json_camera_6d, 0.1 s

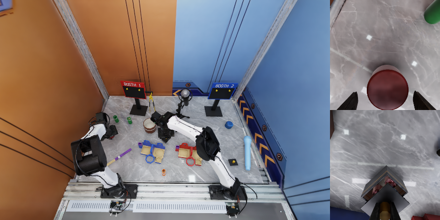R 8 186 928, 2 55 84, 100 -7 2, 13. L -387 171 950, -18 33 93, 87 -38 30, 71. Camera 892, -1 -63 -78
{"right": {"position": [0.008, 0.186, 0.928], "rotation": [-0.066, -0.834, 0.547, 0.998, -0.065, 0.021], "gripper": 0.013}, "left": {"position": [-0.387, 0.171, 0.950], "rotation": [-0.454, -0.864, 0.216, 0.873, -0.382, 0.304], "gripper": 0.071}}

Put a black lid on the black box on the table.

{"right": {"position": [0.005, 0.178, 0.930], "rotation": [-0.074, -0.838, 0.541, 0.997, -0.059, 0.045], "gripper": 0.005}, "left": {"position": [-0.387, 0.171, 0.950], "rotation": [-0.454, -0.864, 0.216, 0.873, -0.382, 0.304], "gripper": 0.071}}
